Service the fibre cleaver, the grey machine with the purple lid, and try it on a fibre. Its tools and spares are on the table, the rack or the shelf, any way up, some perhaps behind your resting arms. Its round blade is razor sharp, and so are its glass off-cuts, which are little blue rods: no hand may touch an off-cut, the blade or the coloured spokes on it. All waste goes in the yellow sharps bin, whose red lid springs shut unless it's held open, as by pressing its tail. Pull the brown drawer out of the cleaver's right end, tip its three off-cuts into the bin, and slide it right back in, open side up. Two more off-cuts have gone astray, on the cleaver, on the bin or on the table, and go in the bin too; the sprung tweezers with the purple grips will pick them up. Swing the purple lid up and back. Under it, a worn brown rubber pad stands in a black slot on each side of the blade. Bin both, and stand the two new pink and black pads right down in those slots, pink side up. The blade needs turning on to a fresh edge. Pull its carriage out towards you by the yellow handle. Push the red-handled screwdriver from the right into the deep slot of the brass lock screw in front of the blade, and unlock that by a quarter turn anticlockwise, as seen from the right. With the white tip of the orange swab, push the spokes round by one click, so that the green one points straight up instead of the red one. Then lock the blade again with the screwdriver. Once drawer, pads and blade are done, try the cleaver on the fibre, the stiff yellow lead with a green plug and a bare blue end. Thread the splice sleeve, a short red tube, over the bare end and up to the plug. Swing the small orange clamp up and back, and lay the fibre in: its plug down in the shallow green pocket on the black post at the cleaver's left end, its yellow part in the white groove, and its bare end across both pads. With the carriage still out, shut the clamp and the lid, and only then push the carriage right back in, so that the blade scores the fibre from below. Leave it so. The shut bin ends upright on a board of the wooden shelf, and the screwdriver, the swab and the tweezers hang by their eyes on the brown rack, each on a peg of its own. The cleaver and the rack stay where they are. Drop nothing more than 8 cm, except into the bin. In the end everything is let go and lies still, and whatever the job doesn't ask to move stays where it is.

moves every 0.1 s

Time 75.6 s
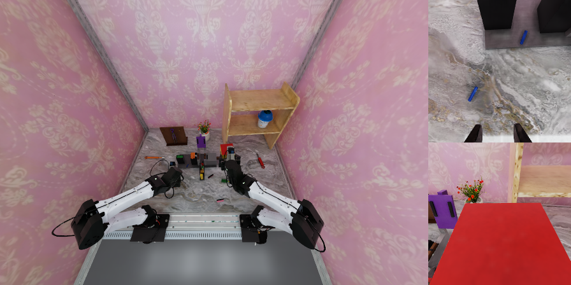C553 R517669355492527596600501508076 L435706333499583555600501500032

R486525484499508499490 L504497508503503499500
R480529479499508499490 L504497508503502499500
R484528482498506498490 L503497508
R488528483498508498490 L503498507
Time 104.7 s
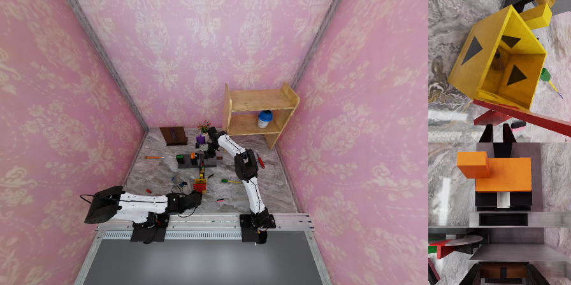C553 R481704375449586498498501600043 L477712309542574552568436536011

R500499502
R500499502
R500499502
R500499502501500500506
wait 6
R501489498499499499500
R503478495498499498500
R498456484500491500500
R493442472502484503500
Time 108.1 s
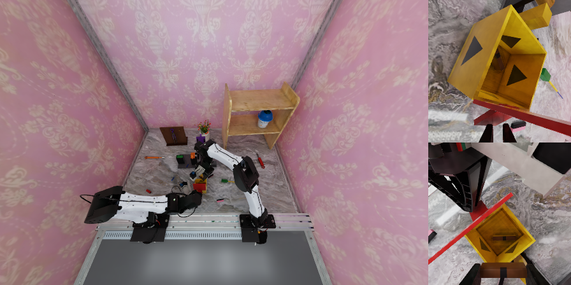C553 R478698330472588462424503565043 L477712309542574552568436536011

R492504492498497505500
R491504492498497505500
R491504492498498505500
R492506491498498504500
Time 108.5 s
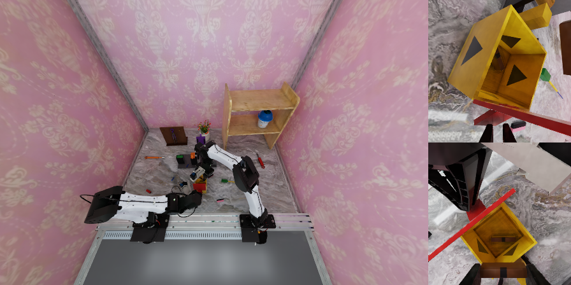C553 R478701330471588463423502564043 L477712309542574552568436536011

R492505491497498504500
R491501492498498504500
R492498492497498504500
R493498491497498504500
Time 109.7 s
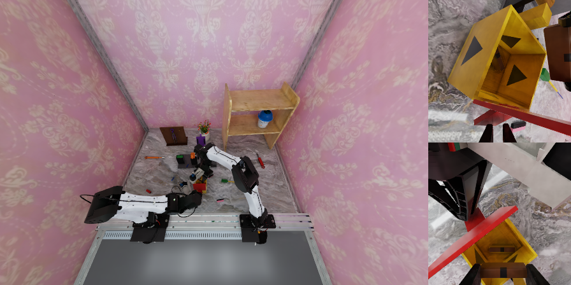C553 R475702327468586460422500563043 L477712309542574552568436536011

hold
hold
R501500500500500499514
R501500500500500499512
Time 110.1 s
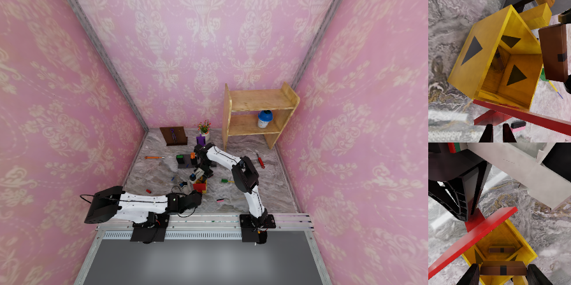C553 R475702327468586460422500563051 L477712309542574552568436536011

R501500500500500499507
hold
hold
hold
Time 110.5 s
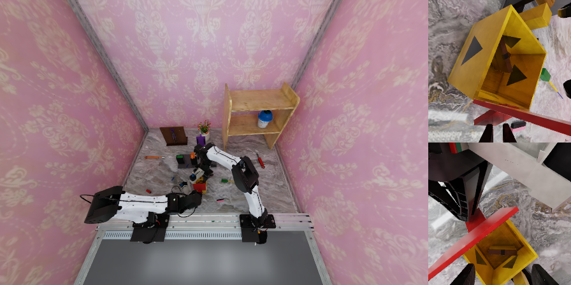C553 R475702327468586460422501563055 L477712309542574552568436536011

R505485508500502501500
R508470515499504503500
R519479519497509506500
R529495519494513508500
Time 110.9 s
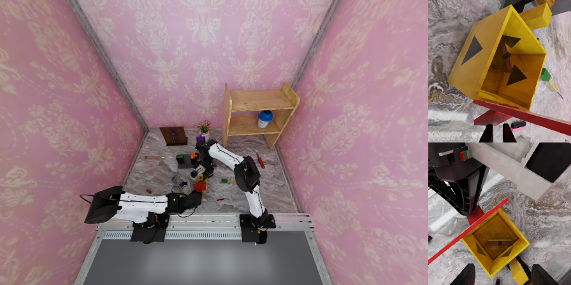C553 R478697330464585461425499566055 L477712309542574552568436536011

R534512513492514508500
R532520514492514508494
R528518518494513510494
R525513520495513511500
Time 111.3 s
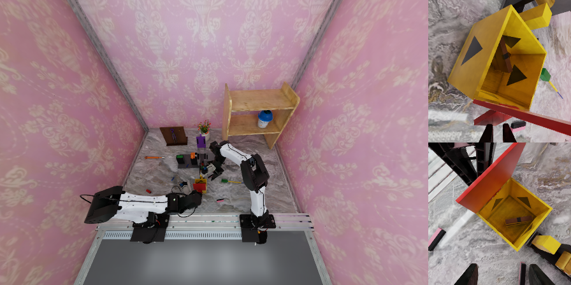C553 R491702333455579458436504577049 L477712309542574552568436536011

R526511524496514512500
R527511526496514512500
R524510524496513511500
R525511527497514511493
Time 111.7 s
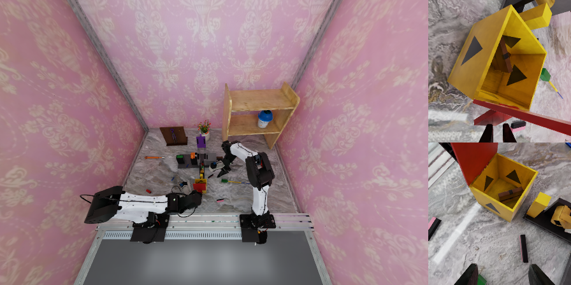C553 R501705340441572464449502586048 L477712309542574552568436536011

R525514528496514512493
R525516527495514511500
R525519530494514512500
R524520531494514512500
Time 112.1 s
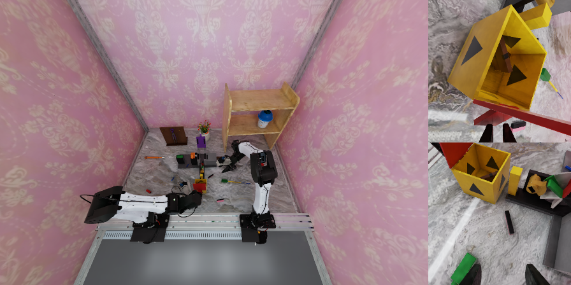C553 R510707348430565472463500593043 L477712309542574552568436536011

R523519530494514512500
R523516535496515512494
R522513540498515513494
R521512541498515513500
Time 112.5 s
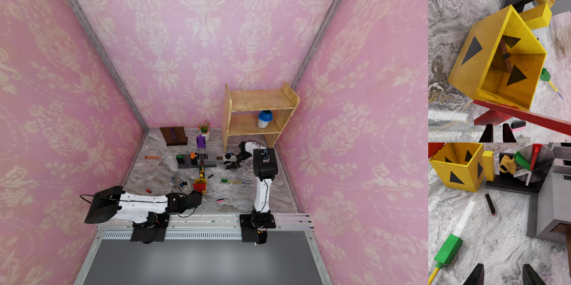C553 R518711358420557481478501598038 L477712309542574552568436536011

R520513541498515513500
R517512538498514512500
R514511535498513511500
R512510531498512510500
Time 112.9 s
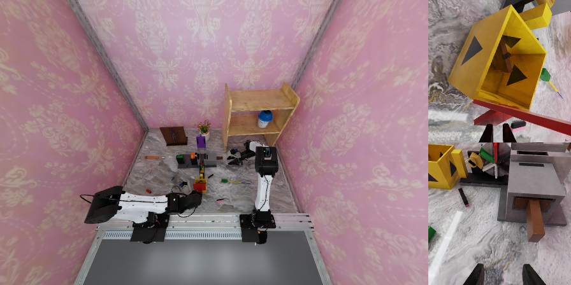C553 R524713368413549492490499600038 L477712309542574552568436536011

R503508522497509507500
R495507515497506505500
R490506510497504504500
R490506508498503503500
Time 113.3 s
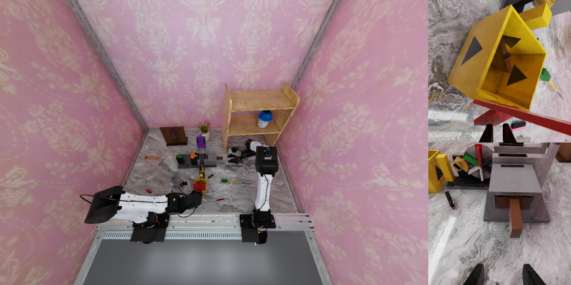C553 R524713373411546497496499600038 L477712309542574552568436536011

R489505505498502503500
R489505504497502502500
R490505503497502502500
R490504502498502502500
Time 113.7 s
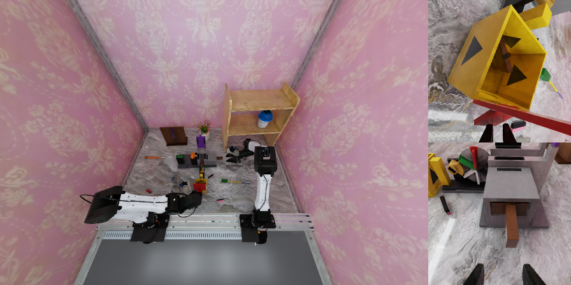C553 R521713374411545497496499600038 L477712309542574552568436536011

R493503502498501502500
R496502502499501502500
R498500503
R499500503
R499500503
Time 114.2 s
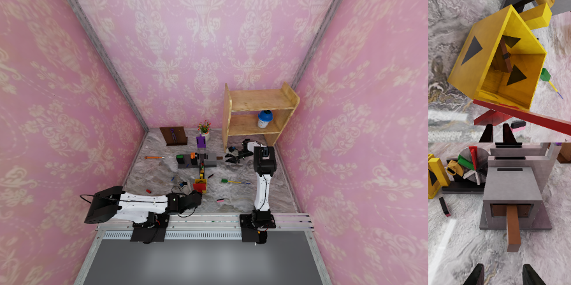C553 R520714373411545497496500600038 L477712309542574552568436536011

R499500503
R499501502
R499501502
hold
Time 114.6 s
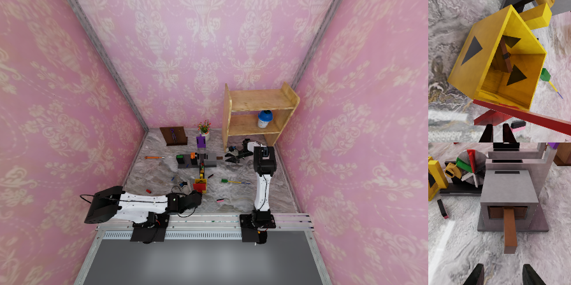C553 R519713374410544498497500600038 L477712309542574552568436536011

R500502500
R500503499
R500503499
R500503499
R492501501498501500500
R483499503497502500500
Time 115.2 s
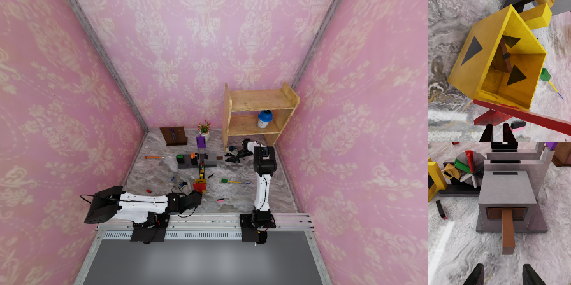C553 R518713375410544498498500600038 L477712309542574552568436536011

R476502504497502499500
R473503505499502498500
R478506505499502498500
R485508505500502498500
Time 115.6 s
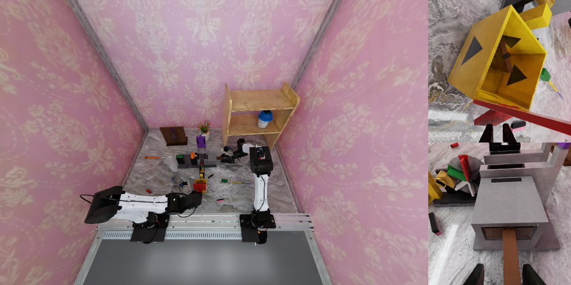C553 R510716374410543496498505600038 L477712309542574552568436536011

R490509505500501498500
R493510503
R496510502
R498510501499501497500
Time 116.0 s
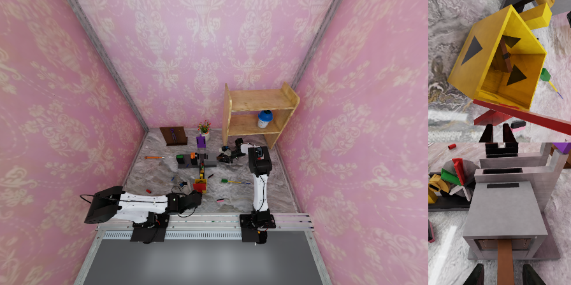C553 R507716375410543497498504600038 L477712309542574552568436536011

R500510500499501497500
R500503500501500498500
R500495501504499500500
R500495501504499499500
R500496501504499499500
R500496501504499499500
R500496501504499499500
R500496501504499499500
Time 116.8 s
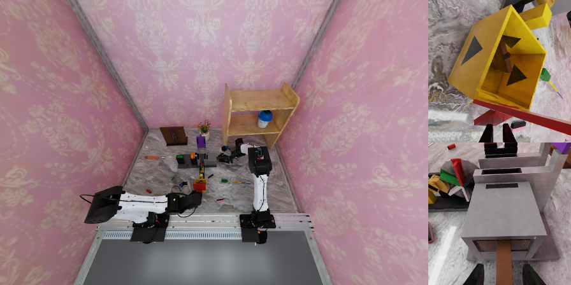C553 R507716375410543497498504600038 L477712309542574552568436536011

R500496501504499499500
R500496501503499499500
R500496501
R500496501
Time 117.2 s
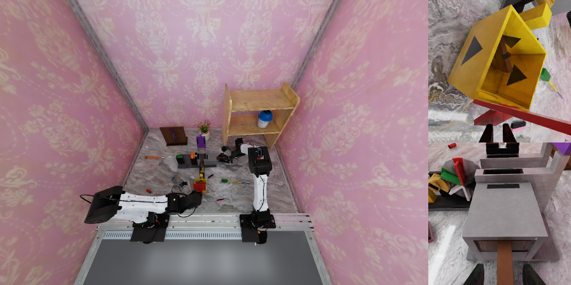C553 R507715375410543497497502600038 L477712309542574552568436536011

R500496501
R500497501
hold
hold
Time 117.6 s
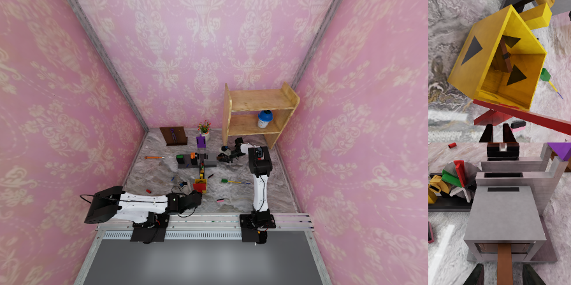C553 R507714375410543497497501600038 L477712309542574552568436536011

R500501501500500500469
R500500501500500500469
R500500501500500500484
R500500501500500500495
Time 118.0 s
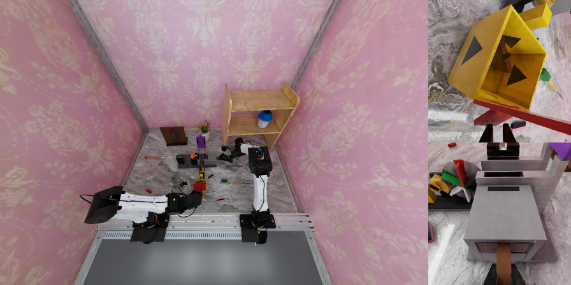C553 R507715375410544497497501600012 L477712309542574552568436536011

R500500501500500500495
R500500501500500500495
hold
hold
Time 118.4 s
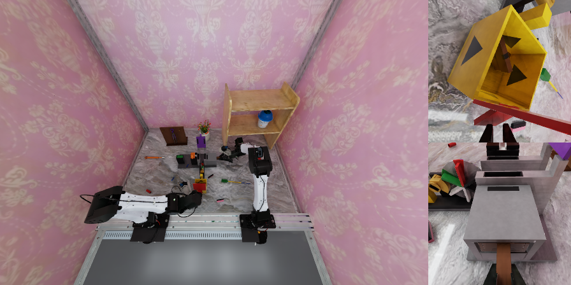C553 R507714375410544497497501600012 L477712309542574552568436536011

hold
hold
R515503500499500501490
R530506500497500501490
R530507499496500501490
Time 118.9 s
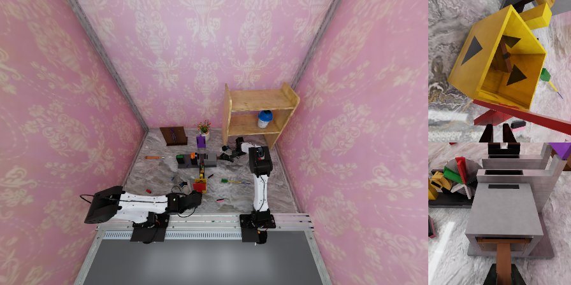C553 R510714376411545496496500600012 L477712309542574552568436536011

R539507497495501502490
R542506495496500502490
R534507494496500502490
R537508495495500502490
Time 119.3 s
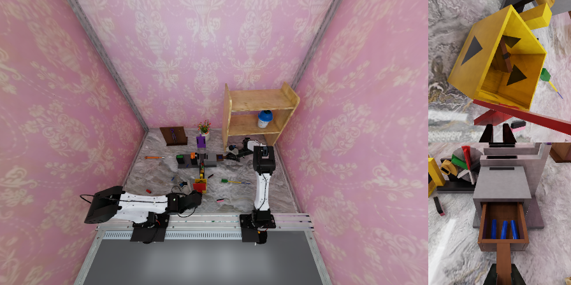C553 R521714376411545497497500600012 L477712309542574552568436536011

R540508495495500501490
R537508495495500500490
R533495483492503499490
R526481469489505497490
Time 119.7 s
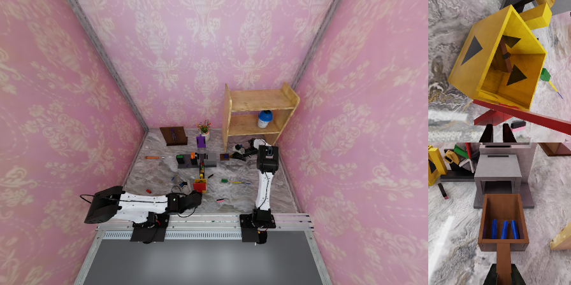C553 R533714377411546499499501600012 L477712309542574552568436536011

R508467454487506496490
R494452448488507495490
R486446446489508495490
R484450448488509495490
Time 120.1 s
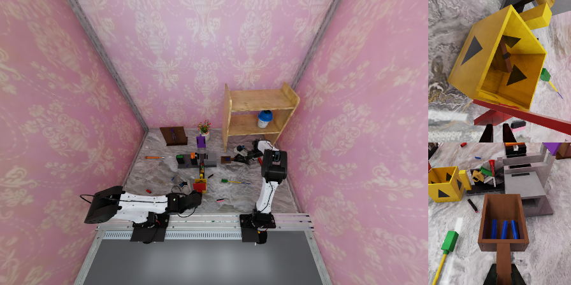C553 R531698361414551500505507600012 L477712309542574552568436536011

R481458447486510495490
R480463446484511495490
R480471452483511494490
R481477459483511494490
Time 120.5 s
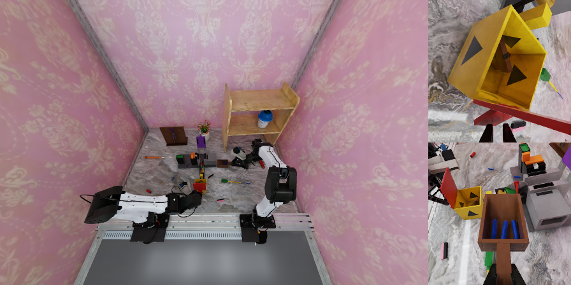C553 R524683345417556502512514598012 L477712309542574552568436536011

R482484464482512494490
R488495475484511495490
R485497476484511494490
R480498477484512494490
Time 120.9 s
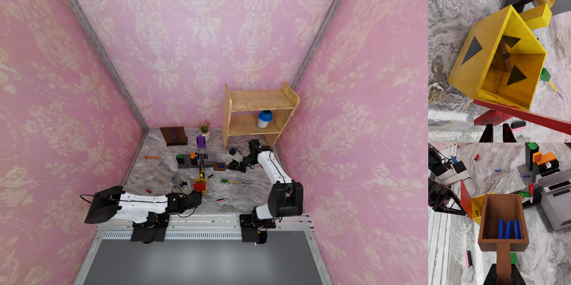C553 R518678336420560501520525595012 L477712309542574552568436536011

R473497472484513493490
R481498481488511495490
R479503488487513494490
R475510491486514493490
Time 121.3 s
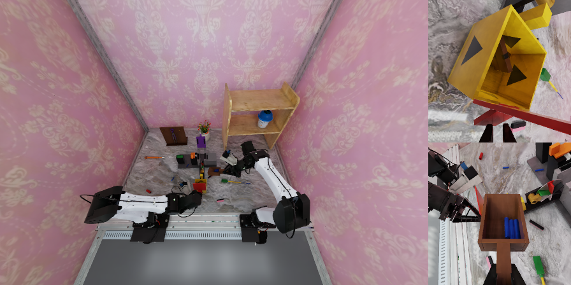C553 R510675328424565499528534590012 L477712309542574552568436536011

R467513488485514491490
R465514491487515492490
R469514500489516493490
R473516506491516494490
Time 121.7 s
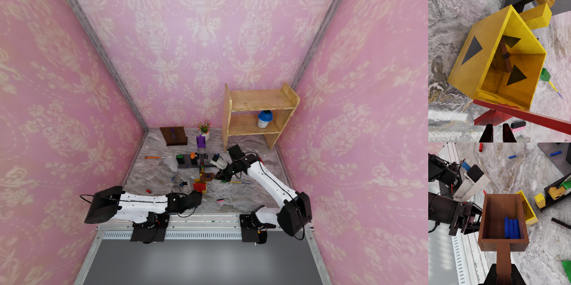C553 R498678321430571494537543583012 L477712309542574552568436536011

R477516509493514495490
R480517510494512496490
R486514510496509497490
R489514510498507499490
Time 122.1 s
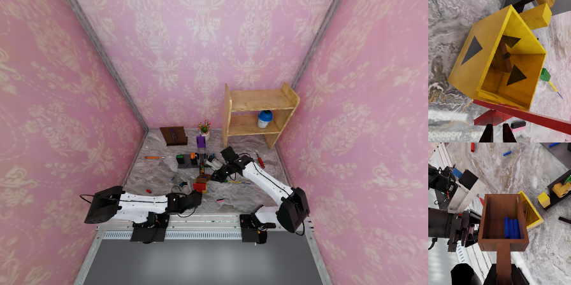C553 R493681321433574495546546576012 L477712309542574552568436536011

R492514509500505499490
R492516509500504500490
R493517507500503500490
R493517507500503500490
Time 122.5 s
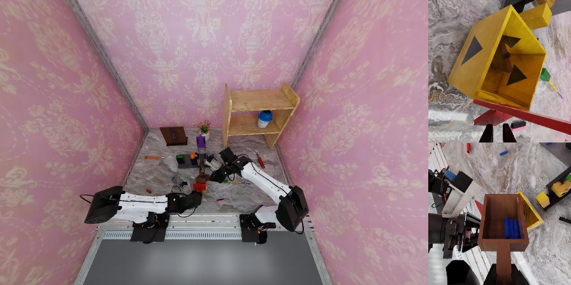C553 R492683322434575496548547574012 L477712309542574552568436536011

R493516507
R493513507
R494511508
R495509507
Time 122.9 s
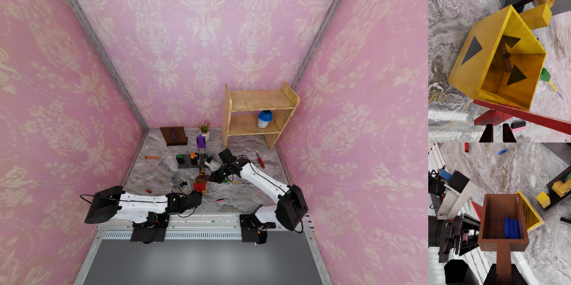C553 R491685322434575496548547574012 L477712309542574552568436536011

R496509507
R496509506
R497509506
R497507505
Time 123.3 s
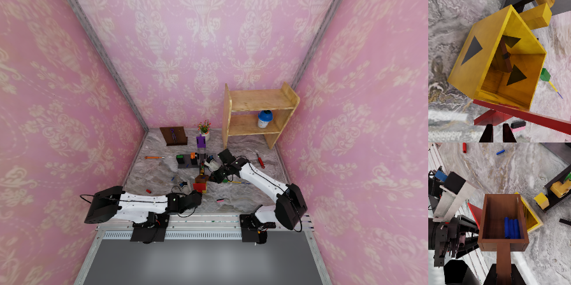C553 R491687323434575497549547573012 L477712309542574552568436536011

R498503504
R498500503
hold
hold
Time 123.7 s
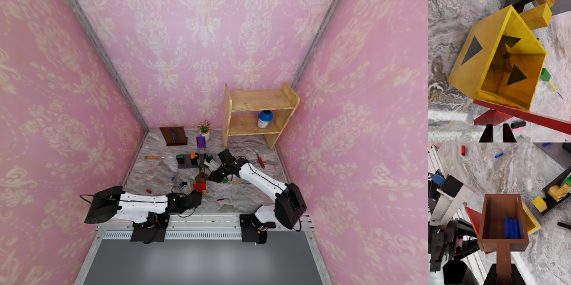C553 R490687324433574498549546574012 L477712309542574552568436536011

hold
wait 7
R499496496492503498490
R497492493484505497490
R496490493480507496490
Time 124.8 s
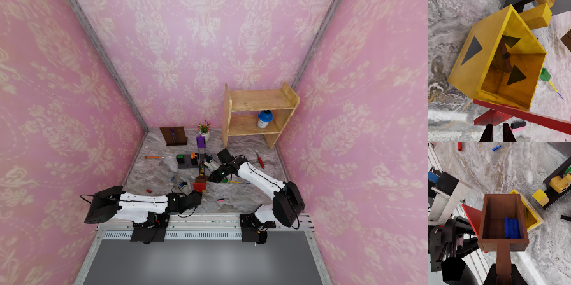C553 R490688323436576494553550568012 L477712309542574552568436536011

R494486495479507497490
R495487496479508498490
R497489498478509498490
R498491499478510498490
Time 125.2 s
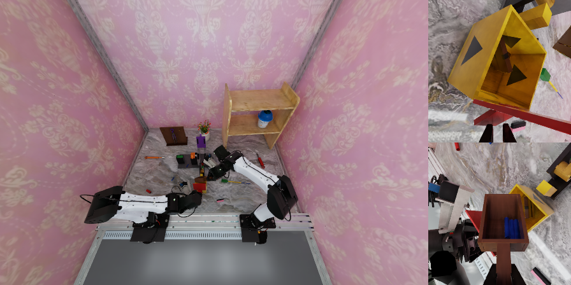C553 R488687323439577484560559553012 L477712309542574552568436536011

R498490499478510498490
R498490499478509499490
R497490499478509500490
R497491499478509500490
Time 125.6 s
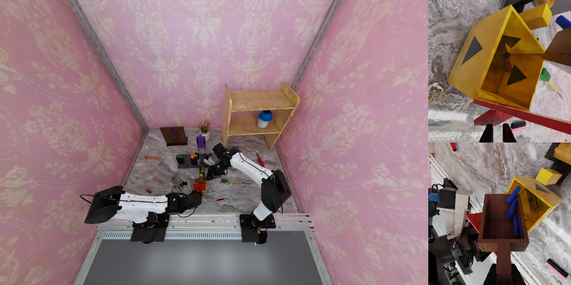C553 R487687323439575474567566536012 L477712309542574552568436536011

R497491498478509500490
R497490499477509501490
R497490500477509501490
R497490501477509502490
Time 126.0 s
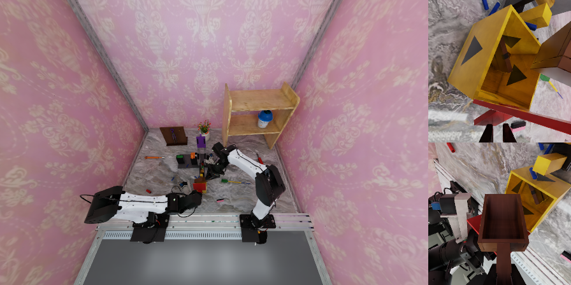C553 R486688323438570465570570517012 L477712309542574552568436536011

R498490500477509502490
R498489500477509503490
R499488501476509503490
R499487502476509504490
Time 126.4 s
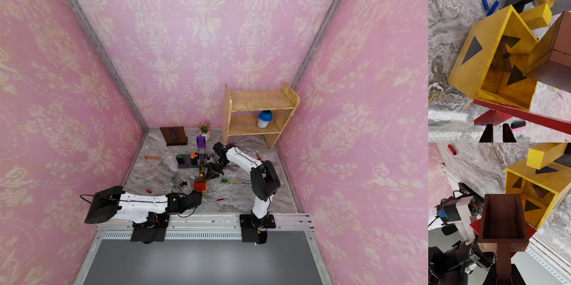C553 R486689324435563457570571497012 L477712309542574552568436536011

R499487503476509504490
R500487502476509504490
R500487503476509505490
R500487504476509505490
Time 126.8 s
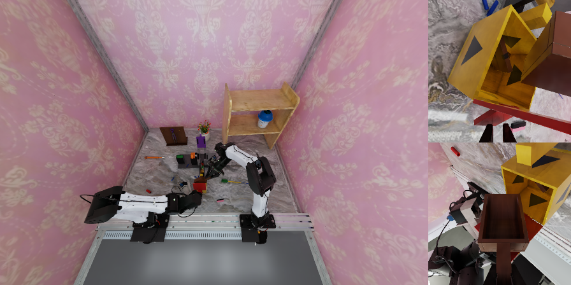C553 R486689325431553451568570478012 L477712309542574552568436536011

R501487506476510506490
R501487507476509507490
R502487507477509508490
R502487508477509508490
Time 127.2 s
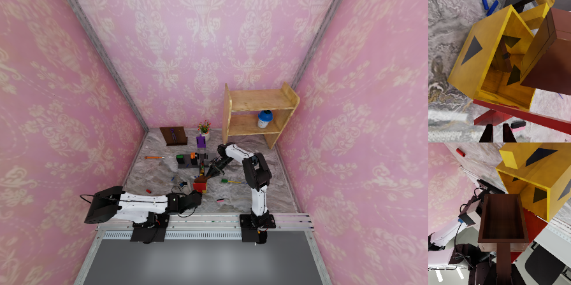C553 R486690327425540447564566459012 L477712309542574552568436536011

R502487508478510508490
R502488510479510508490
R502489510481509507490
R502490510484508505490
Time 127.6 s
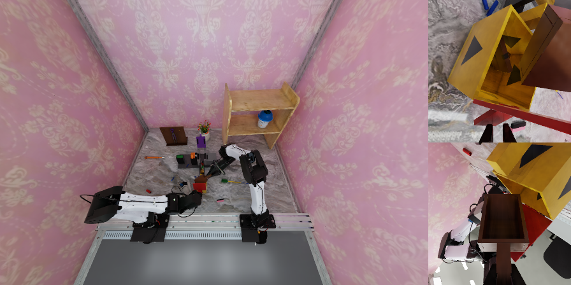C553 R487692330420528447558560445012 L477712309542574552568436536011

R501488507489506504490
R501486505492505504490
R500487502494503502490
R501491500493503501490
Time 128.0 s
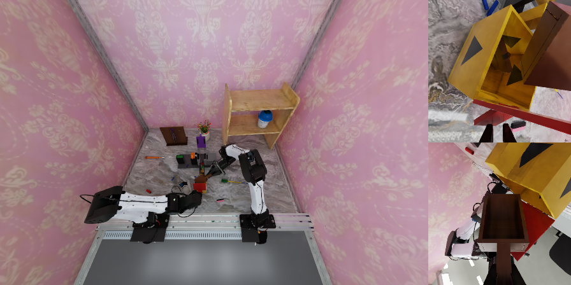C553 R487691330419525447556559442012 L477712309542574552568436536011

R501494498493502500490
R501496496493501499490
R501496497493502499490
R502496498493502499490
R502496498493502499490
R502495498493502499490
R502495498493502499490
R502495498493502499490
R501496498493502499490
R501496499495502500490
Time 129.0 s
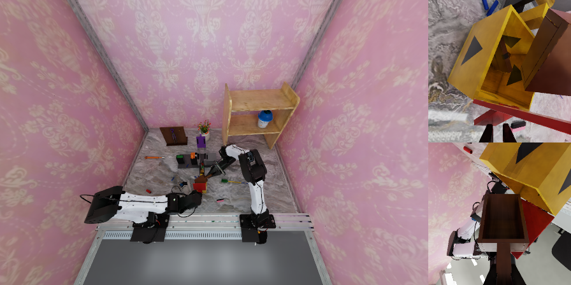C553 R487691329419524447556556440012 L477712309542574552568436536011

R500497500496501500490
R500498500
hold
hold
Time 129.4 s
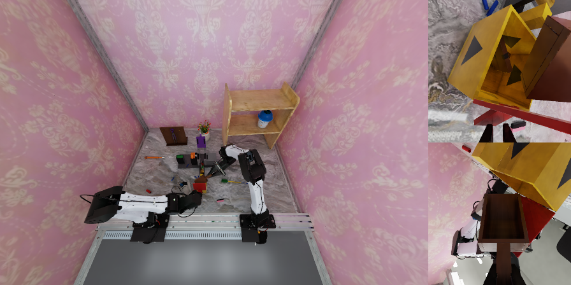C553 R487691329419522446556553436012 L477712309542574552568436536011

R500498502
R500499502
R500499501
hold
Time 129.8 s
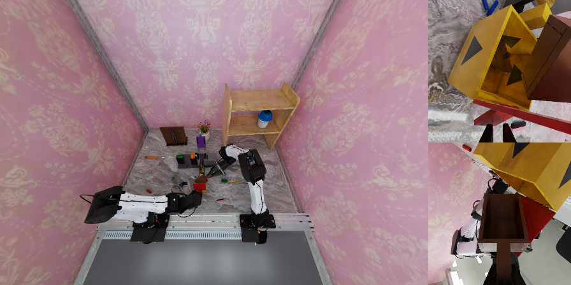C553 R487691329419522446556554437012 L477712309542574552568436536011

hold
hold
hold
hold
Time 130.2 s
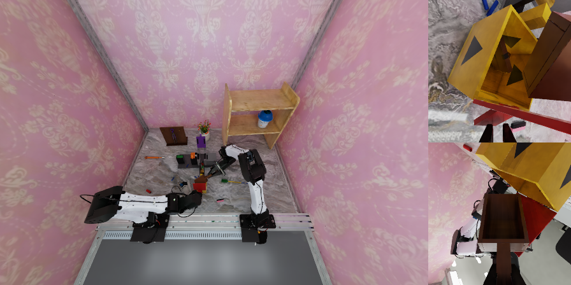C553 R487690329418522446556554437012 L477712309542574552568436536011

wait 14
L499487502
L499474504501500499500
L498469504501500500500
L496471502
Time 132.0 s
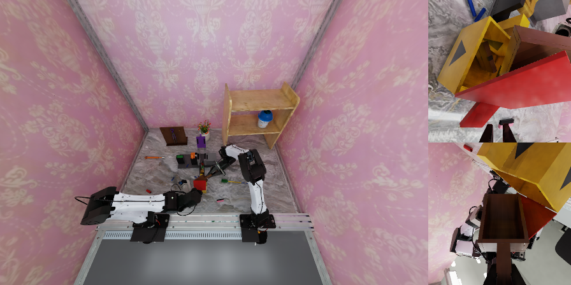C553 R487691329418522446556555438012 L478705311544572553565434537011

L492472499501502505500
L489468498501503507500
L485463508505503509500
L480464518508502511500
